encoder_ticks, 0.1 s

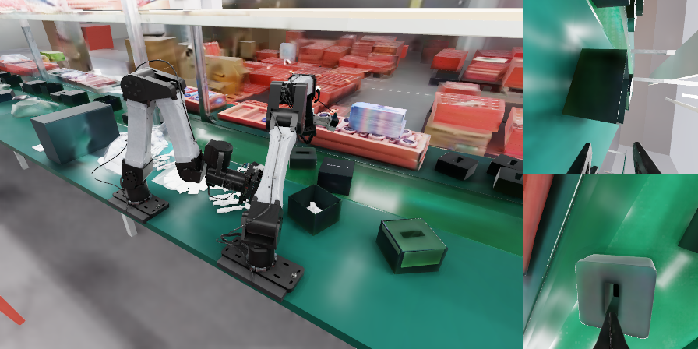R joints 17 142 136 -67 6 76, 529 -89 91, 31 -1 -95, -83 -50 -27, 0. L joints -64 106 24 67 1 -90, 182 -152 80, 40 -88 -26, 10 -24 97, 39. Camera -393 -500 545, 71 48 -52, 55 -83 -1
2240,3659,3593,1286,2114,2911,0,1318,3258,2326,2809,2063,1027,39

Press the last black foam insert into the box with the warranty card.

2248,3709,3652,1251,2129,2926,0,1314,3298,2331,2879,2054,1024,40
